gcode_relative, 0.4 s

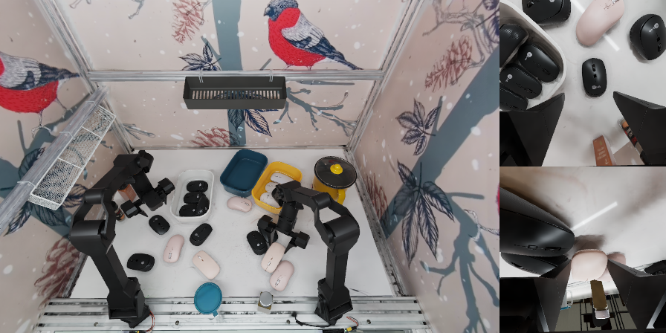R 199 -160 33, -48 23 -85, -51 -86 6, 52. L 331 308 96, -9 -7 -99, -69 73 1, 74. Camera -135 -55 878, 65 0 -76, -1 -100 0

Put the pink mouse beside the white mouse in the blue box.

T1 G91 G1 X35.5 Y15.4 Z86.6 A-1.4 B-3.3 C-10.3 S41.8
T2 G91 G1 X-6.7 Y13.8 Z-20.1 A-0.7 B0.3 C4.1 S74.2
